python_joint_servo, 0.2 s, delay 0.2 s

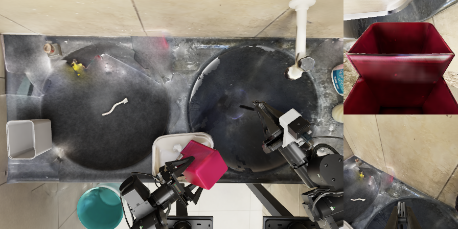R joints 21 82 60 6 -14 -3, 418 15 279, 78 55 -29, 57 -82 -4, 12. L joints 33 70 29 -34 78 -84, 238 153 154, 57 -79 -21, 80 49 34, 79. Camera 436 214 873, -6 1 -100, 0 -100 -1
right.servo_j([0.366, 1.439, 1.043, 0.097, -0.238, -0.051])
right.gripper.move(0.012)
left.servo_j([0.579, 1.221, 0.501, -0.601, 1.363, -1.459])
left.gripper.move(0.079)

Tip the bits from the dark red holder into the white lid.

right.gripper.move(0.007)
left.servo_j([0.570, 1.175, 0.522, -0.634, 1.345, -1.379])
left.gripper.move(0.072)
